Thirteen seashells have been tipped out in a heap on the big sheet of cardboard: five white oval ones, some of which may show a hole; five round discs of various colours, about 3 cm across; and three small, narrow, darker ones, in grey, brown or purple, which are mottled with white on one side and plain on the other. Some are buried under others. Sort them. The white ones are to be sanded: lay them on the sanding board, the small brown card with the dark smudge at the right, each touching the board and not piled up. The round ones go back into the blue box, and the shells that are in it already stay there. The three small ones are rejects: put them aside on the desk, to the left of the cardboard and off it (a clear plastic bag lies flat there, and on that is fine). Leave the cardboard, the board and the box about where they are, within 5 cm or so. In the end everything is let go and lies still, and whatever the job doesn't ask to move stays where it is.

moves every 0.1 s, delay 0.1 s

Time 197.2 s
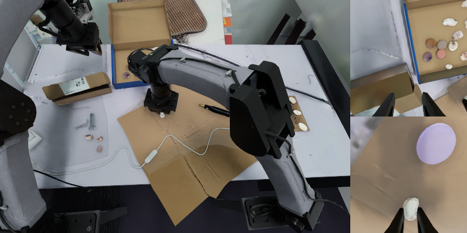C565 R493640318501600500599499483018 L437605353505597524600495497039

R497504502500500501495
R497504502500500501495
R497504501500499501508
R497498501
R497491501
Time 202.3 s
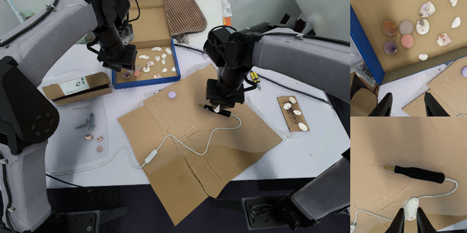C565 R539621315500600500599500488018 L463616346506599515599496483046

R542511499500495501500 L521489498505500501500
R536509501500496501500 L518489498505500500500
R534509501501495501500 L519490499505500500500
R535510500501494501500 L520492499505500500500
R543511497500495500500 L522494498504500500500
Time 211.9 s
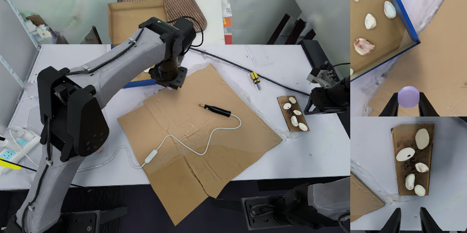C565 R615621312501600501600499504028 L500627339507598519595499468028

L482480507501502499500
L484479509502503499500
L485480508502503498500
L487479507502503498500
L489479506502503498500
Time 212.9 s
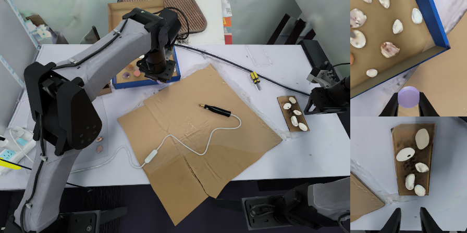C565 R615621312501600501600499504028 L491626344505598519595501468028

L497477503502503497500
L499476502502503497500
L499476502503503497500
L498478502502502497500
L498481501502502497500
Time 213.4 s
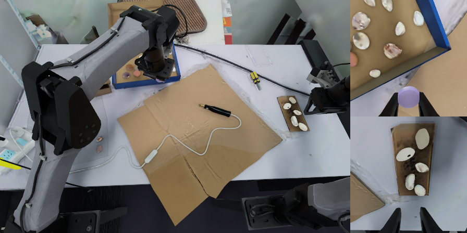C565 R615622312501600501600499504028 L490625345506598519595500467028

L498483501502501498500
L500486501
L501493500
hold
L501504498
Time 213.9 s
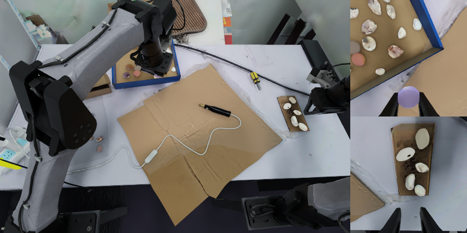C565 R615622312500600501600499504028 L489619345509597521594499466028

L501503498
L500503499
L500504499
L500503499
L500503499
L500503499
L500503499
L499503499
L499503500
L499503500
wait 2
L488500509501500500500
L476499518502499500500
L465498525503500500500
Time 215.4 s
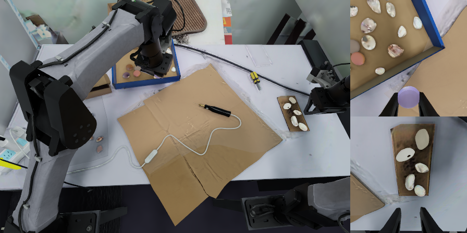C565 R615622312501600501600499504028 L488620345508597521594499466028

L470498522503500500500
L471497524505501499500
L474495525507503499500
L473495529508504498500
L481492525508504498500
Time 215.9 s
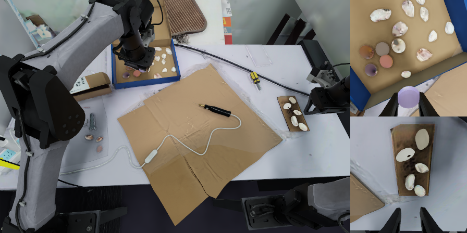C565 R615622312501600501600499504028 L474621352506597522595501469028

L477494529509503498500
L475497531509503498500
L472501534509503498500
L478516528507502499500
L487532523506502499500
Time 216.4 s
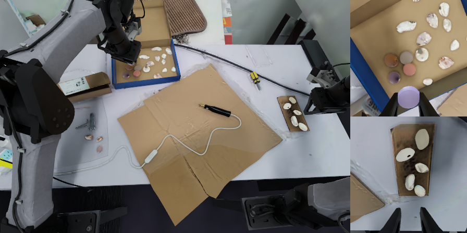C565 R615622312501600501600499504028 L462620360507596528595502469028

L498546516505503499500
L503542513505503499500
L506530517507503498500
L507512520509503497500
L506506517508502498500
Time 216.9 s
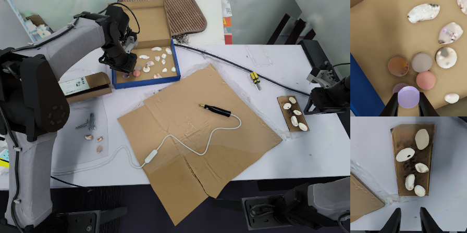C565 R615622312501600501600499504028 L458635361506596527595503469028

L505505512505502498500
L505503510504502499500
L504502510504502499514
L504502509503502499510
L504502507503501499500
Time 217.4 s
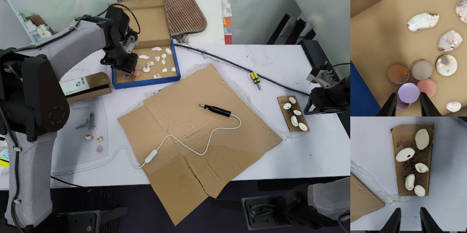C565 R615622312501600501600499504028 L458636364507595531595504469037

L503503505
L502504503
L502504501
L501486499
L501468499
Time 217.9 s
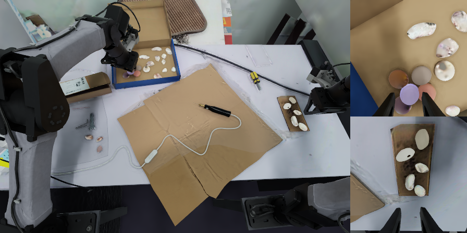C565 R615622312501600501600499504028 L459635366508594534595504468039

L501451498500501500500
L499446494501500500500
L497469487497500501500
L496484484495500501500
L497487487496500501500
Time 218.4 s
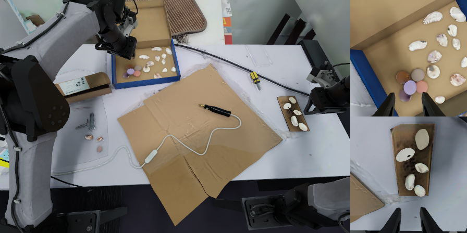C565 R615622312501600501600499504028 L460621368509592538595504468039

L498487491
L498486493
L498487494
L499489495
L499488497
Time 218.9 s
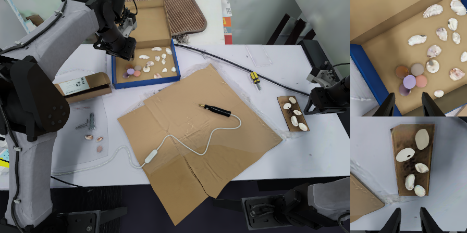C565 R615622312501600501600499504028 L459621366508593535595504468039

L500489499
L500491500
L500493500
L500495501
L500497501
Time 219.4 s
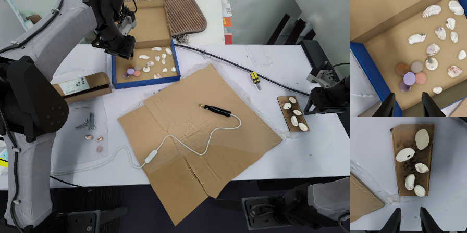C565 R615622312501600501600499504028 L459618365508593535595504468039

hold
hold
hold
hold
hold
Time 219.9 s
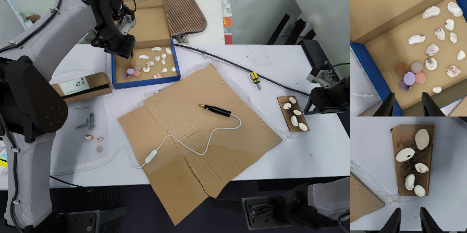C565 R615622312501600501600499504028 L459618365508593535595504468039

hold
hold
hold
hold
hold
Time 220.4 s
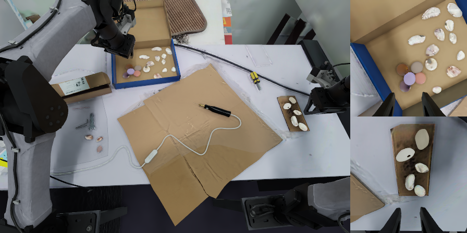C565 R615622312501600501600499504028 L459617366509593536595504468039

hold
hold
hold
hold
hold
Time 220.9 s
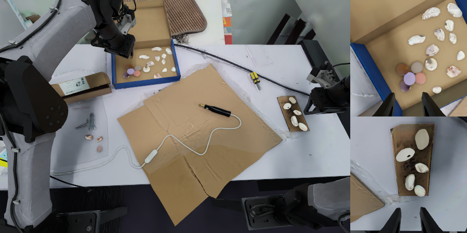C565 R615622312501600501600499504028 L459617366509593536595504468039

done
